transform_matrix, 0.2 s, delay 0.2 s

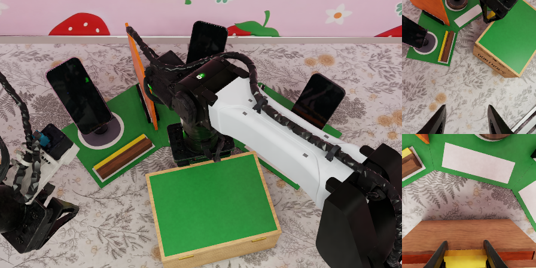R 371 12 102, 16 3 -99, 23 -97 0, 44. L 233 211 214, 44 -37 -82, -64 -77 0, 51. Camera 6 7 759, 53 0 -85, 0 -100 0
right matrix: 0.961 0.227 0.160 0.371 0.224 -0.974 0.033 0.012 0.163 0.004 -0.987 0.102; gripper: 0.044
left matrix: 0.631 -0.642 0.435 0.233 -0.525 -0.767 -0.369 0.211 0.571 0.005 -0.821 0.214; gripper: 0.051

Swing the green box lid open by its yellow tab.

right matrix: 0.948 0.218 0.233 0.333 0.211 -0.976 0.056 0.001 0.239 -0.004 -0.971 0.189; gripper: 0.040
left matrix: 0.631 -0.642 0.435 0.233 -0.525 -0.767 -0.370 0.211 0.571 0.005 -0.821 0.214; gripper: 0.050
